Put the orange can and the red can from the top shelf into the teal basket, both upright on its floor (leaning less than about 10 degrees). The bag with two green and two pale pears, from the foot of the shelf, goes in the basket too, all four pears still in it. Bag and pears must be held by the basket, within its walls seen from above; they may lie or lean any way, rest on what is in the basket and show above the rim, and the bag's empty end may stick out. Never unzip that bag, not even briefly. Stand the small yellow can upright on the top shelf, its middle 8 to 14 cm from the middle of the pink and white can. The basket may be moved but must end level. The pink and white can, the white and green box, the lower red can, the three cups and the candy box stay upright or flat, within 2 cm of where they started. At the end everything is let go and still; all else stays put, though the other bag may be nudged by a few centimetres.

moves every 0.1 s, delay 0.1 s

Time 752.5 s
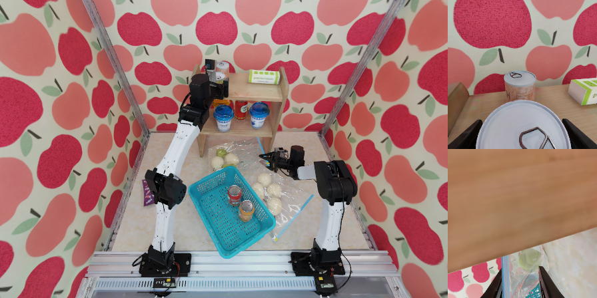C550 R543698404414523545513596476037 L491600433529501596596500471083

R500490509505501500500 L499506499
R500490508505501500500 L499499498
R500492507505501500464 L496490486
R499495504503500500464 L493483476
R499497502502500500486 L489476462
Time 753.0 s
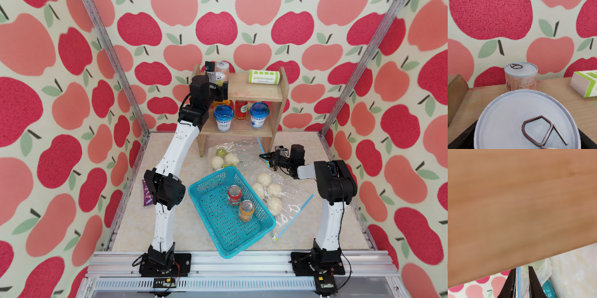C550 R543696406415522547513597479013 L490603432529506596596500471083

R499498501501499500489 L487469454501500499500
R499498500501499500489 L485470445499500500500
R499498500501499500489 L485475440497500501500
R501493503500505502490 L489489449494500501500
R502488507499511504490 L492498461493500502500
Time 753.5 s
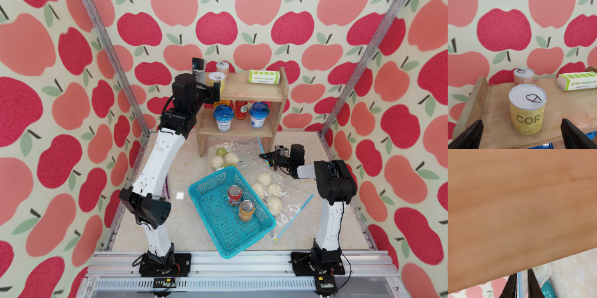C550 R543696407415522548513597479012 L482589411529505596596500471083

R503482510497516507490 L499509483494499502500
R505477510496519508490 L504519500493499502500
R505460507494515508490 L506522509494499502500
R505442503493509507490 L506519510495499501500
R504427493487500506490 L506515510496499501500
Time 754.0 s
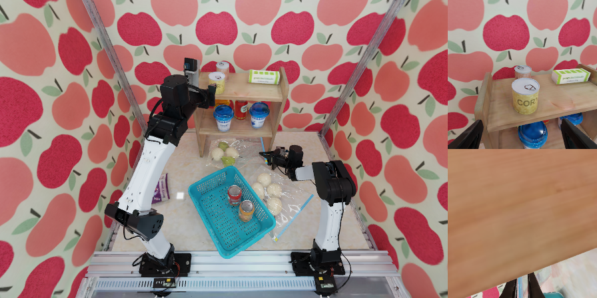C550 R543692410423522560503595469012 L480586401529508595596500471083

R501423484481493505490 L506513510497499501500
R497435460481488502490 L505511510
R496455436481487500490 L504509509
R494476415484486498490 L502505506
R492481407489485497490
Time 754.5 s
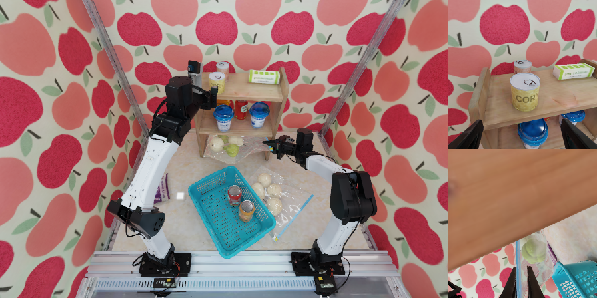C550 R542667402419527551505591459012 L481590403528511595596500471083

R490475409497482493490 L500497499
R488466416503480490490 L500496498
R485455436511474485490 L500496499
R485446455517471482490 L500496499
R485440466522469479490 L500496499
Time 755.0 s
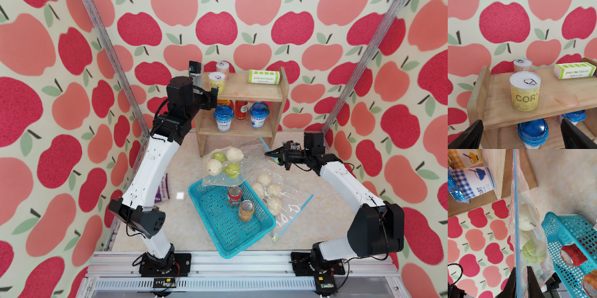C550 R539652376414537535525590464012 L481591404528512595596500472083

R485443467525467477490 L500496499
R484456452521472472490 L500496499
R484469438516477467490 L500496499
R485483423511486466490 L500497499
R488490420509493466490 L500496499
